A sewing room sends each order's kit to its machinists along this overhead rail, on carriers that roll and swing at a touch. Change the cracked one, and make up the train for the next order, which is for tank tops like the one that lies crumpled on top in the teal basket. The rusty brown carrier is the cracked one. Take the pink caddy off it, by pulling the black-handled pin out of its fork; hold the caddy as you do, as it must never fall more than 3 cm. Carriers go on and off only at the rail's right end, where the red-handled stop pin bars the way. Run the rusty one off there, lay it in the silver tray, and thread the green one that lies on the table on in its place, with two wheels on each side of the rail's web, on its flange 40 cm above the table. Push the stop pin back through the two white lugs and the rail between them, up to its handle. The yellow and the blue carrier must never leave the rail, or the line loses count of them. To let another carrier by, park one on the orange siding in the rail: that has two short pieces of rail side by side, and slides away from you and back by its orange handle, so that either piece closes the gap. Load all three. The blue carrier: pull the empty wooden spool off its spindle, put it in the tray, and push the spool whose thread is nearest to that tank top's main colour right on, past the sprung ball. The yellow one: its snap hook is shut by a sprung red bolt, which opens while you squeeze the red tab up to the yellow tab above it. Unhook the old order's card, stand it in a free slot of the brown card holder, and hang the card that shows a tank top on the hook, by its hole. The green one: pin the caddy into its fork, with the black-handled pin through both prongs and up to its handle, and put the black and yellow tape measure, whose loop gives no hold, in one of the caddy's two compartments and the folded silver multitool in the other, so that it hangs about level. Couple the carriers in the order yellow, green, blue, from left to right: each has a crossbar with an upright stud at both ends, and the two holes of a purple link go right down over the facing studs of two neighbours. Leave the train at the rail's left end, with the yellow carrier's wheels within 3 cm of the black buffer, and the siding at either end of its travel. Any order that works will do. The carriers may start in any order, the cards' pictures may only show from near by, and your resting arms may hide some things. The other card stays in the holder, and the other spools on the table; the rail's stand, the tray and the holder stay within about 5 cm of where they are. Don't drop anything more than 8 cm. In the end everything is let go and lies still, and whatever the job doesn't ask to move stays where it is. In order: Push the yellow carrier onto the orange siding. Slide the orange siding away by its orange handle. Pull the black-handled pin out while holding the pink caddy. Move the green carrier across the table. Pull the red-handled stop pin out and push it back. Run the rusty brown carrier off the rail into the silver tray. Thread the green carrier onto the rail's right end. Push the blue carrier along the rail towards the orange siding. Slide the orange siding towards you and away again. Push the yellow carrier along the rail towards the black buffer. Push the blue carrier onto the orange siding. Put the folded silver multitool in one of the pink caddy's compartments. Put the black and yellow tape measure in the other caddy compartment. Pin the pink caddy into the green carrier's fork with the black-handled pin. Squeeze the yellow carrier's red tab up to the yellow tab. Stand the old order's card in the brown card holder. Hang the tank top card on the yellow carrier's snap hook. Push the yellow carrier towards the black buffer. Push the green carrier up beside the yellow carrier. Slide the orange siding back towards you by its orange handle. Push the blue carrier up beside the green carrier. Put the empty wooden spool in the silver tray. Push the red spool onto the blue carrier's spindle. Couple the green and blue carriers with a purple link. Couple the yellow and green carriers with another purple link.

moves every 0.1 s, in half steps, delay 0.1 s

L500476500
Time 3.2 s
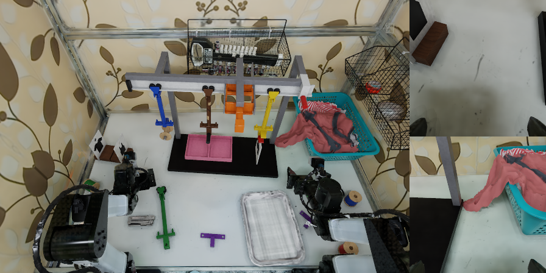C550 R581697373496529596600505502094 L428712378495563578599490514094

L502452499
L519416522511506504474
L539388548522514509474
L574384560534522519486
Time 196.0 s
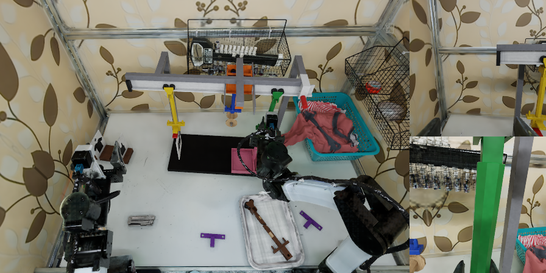C550 R544653397513488599599499487020 L427627351490480597600499510068

R470476506506488504500
R474476506506490504500
R480476505506492504500
R485476505506494504500
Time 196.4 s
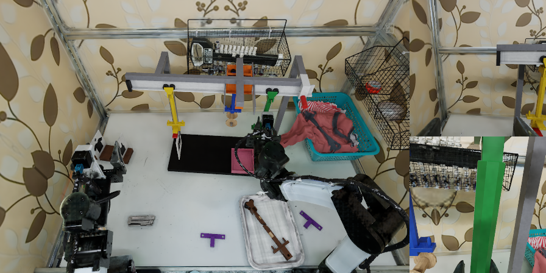C550 R541653397509488599600499491020 L427627351490480597600499510068

R487476506506496504500
R489476505506496504500
R491476504506496504540
R493476503506498504540
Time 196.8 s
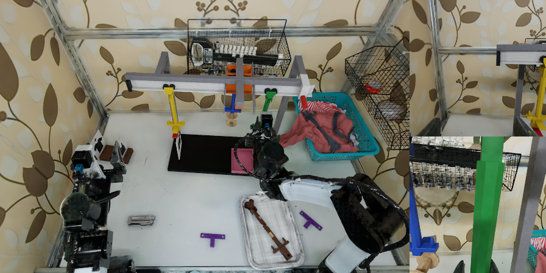C550 R540653397508488599600499492039 L427627351490480597600499510068

R496484497505500502530
R504494489503502501510
R506496479502502499505
R507492472
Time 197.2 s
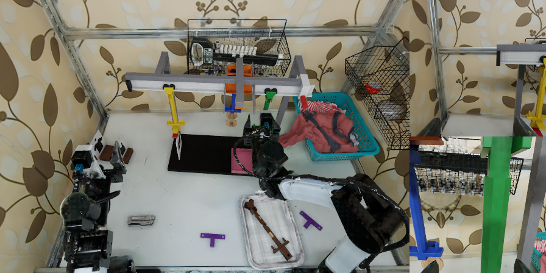C550 R539652397506487599600500494068 L427627351490480597600499510068

R510492462
R513486454505504502500
R518484440505506502500
R517484430505508502500
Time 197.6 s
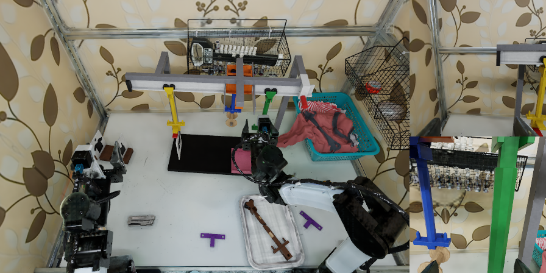C550 R537653392504488599600500496068 L427627351490480597600499510068

R513484422505506502500
R511482421504506503500
R516484446504506503500
R523486469503508501500
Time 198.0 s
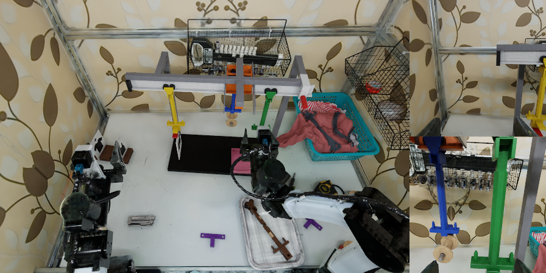C550 R534652380502487599600501498068 L427627351490480597600499510068

R526492490502510499500
R525498492501508497500
R523498493502508499500
R522496494502506499500
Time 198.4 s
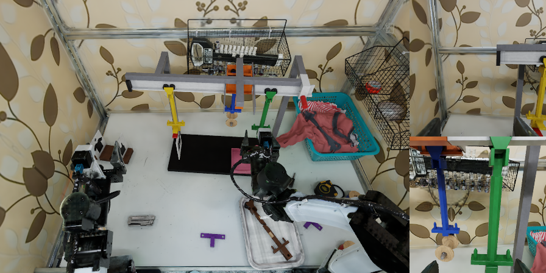C550 R535651380504487599600501496068 L427627351490480597600499510068

R517494494
R512492497
R507494497
hold
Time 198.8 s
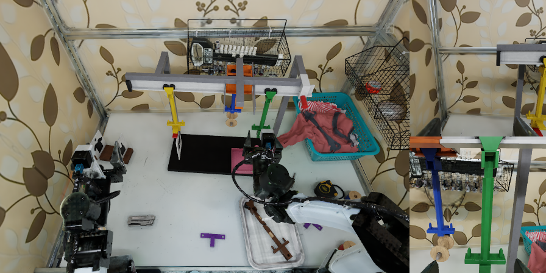C550 R537650379506486599600501494068 L427627351490480597600499510068

hold
hold
hold
R487510495496494497508
R472518489495488494508
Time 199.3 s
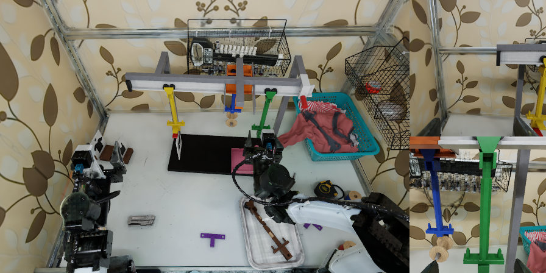C550 R538651379506486599600501494072 L427627351490480597600499510068

R439538474488474488500
R408556462482460482500
R373576449475444476500
R356590441470434475500
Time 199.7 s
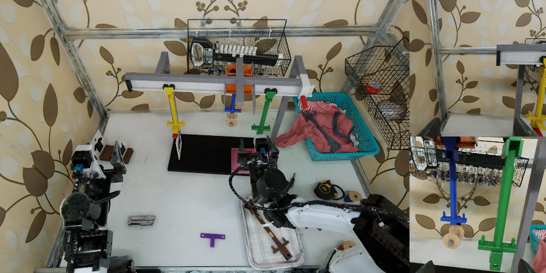C550 R528656374491492599599494508075 L427627351490480597600499510068

R344600436466428472500
R340610431465426470500
R336616428465426468500
R332614428463426469500
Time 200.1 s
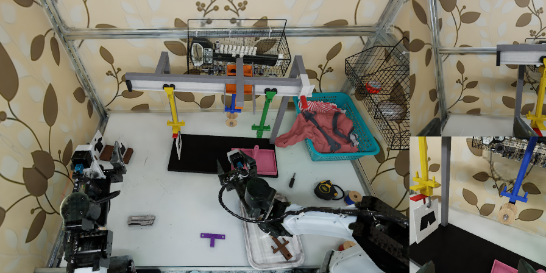C550 R506670364458510590589483543075 L427627351490480597600499510068

R333608426463426469500
R335602422464426471500
R341604420464426471500
R347608414463426469500
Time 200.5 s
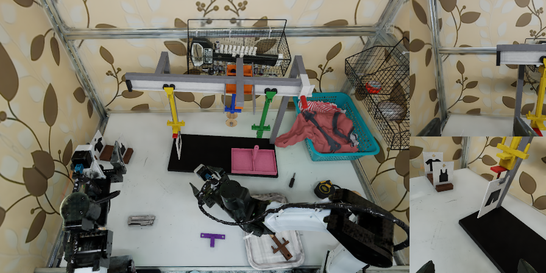C550 R481684354433530567565481574075 L427627351490480597600499510068

R360604417465430470500
R370600416468432471500
R385592418471438472500
R397588421472442474500
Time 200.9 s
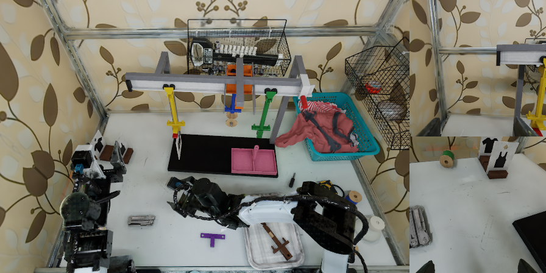C550 R460697346421547539537487592075 L427627351490480597600499510068

R409582427474446475500
R418580428477450476500
R433574435478456477500
R443570437481460478500
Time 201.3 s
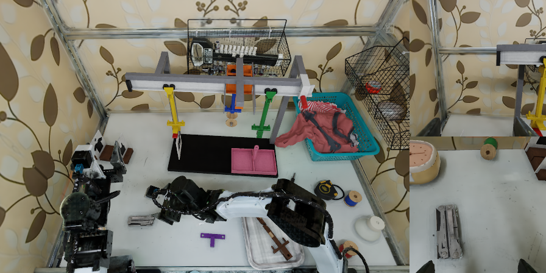C550 R446705339419557516515493599075 L427627351490480597600499510068

R460560446482468482500
R472552456486474485500
R487542464489482486500
R492534470490488489500
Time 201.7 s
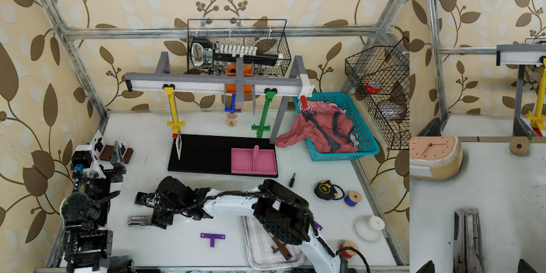C550 R440709335421561504504498600075 L427627351490480597600499510068

R495530476492490493500
R494528478493492495500
R494526478495492494500
R493526481495494494500
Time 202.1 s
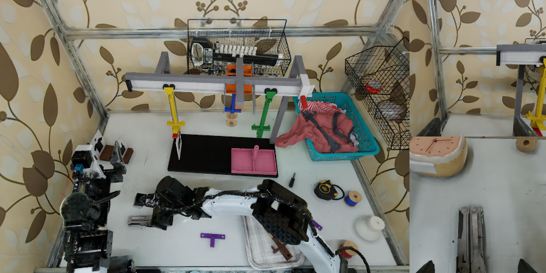C550 R440710334422563502502499600075 L427627351490480597600499510068

R496524482496494495500
R498516487
R499506494
hold
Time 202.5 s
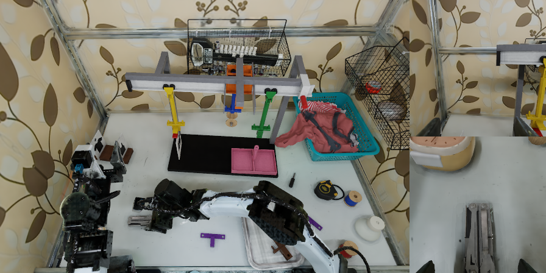C550 R440713331424564499499501600075 L427627351490480597600499510068

R499496503
R499496503
R499496503
R499496503
R499498503
R499498503
R499496503
R499498503
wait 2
R497500504
R494500505501504502500
R487506506
R482514509501506502500
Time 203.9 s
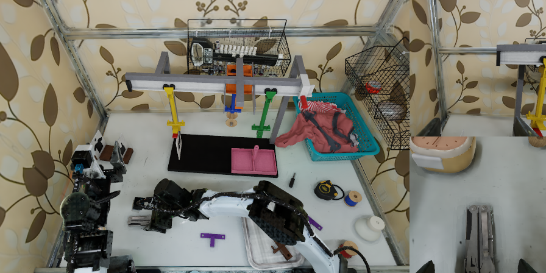C550 R439712331423564499499501600075 L427627351490480597600499510068

R478522509501508502500
R475526508500508500500
R473526504500508500500
R472524502498508501500
